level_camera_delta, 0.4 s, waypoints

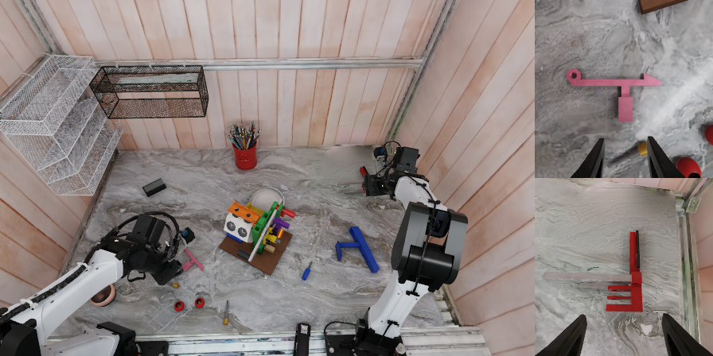R 356 752 589, -3 77 64, 99 -6 12, 68. L -272 803 323, 24 94 25, 71 1 -71, 38. Camera 858, 0 77 63, 100 1 0

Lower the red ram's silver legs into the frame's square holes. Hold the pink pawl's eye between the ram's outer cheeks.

R500514486491501503501 L500500500500500500501
